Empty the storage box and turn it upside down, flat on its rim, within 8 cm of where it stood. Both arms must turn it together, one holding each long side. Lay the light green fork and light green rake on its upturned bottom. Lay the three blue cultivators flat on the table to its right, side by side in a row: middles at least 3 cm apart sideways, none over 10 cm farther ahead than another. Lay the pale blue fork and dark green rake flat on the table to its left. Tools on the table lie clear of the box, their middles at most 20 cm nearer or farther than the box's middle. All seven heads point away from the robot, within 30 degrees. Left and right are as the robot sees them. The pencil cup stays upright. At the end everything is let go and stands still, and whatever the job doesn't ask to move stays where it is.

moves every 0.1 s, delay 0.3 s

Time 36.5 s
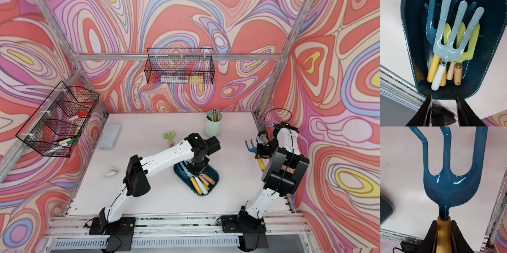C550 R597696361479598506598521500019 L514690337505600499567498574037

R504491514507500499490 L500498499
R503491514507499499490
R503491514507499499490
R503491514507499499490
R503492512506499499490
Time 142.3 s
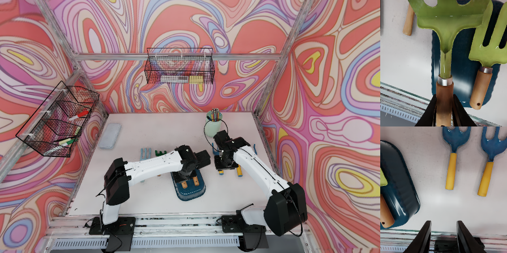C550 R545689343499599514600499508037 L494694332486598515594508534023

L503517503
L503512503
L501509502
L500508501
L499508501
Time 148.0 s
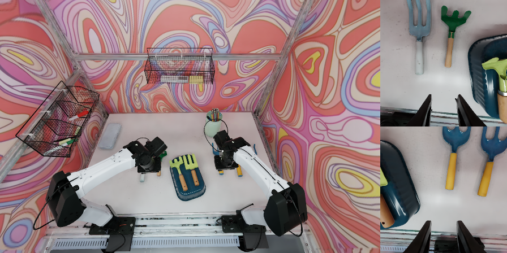C550 R545689343499599514600499508037 L457689342496597523600501509037

hold
hold
hold
hold
hold
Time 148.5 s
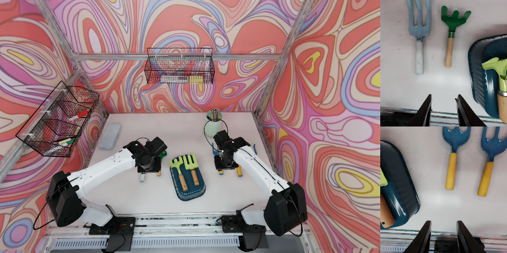C550 R545689343499599514600499508037 L457689342496597523600501509037

done
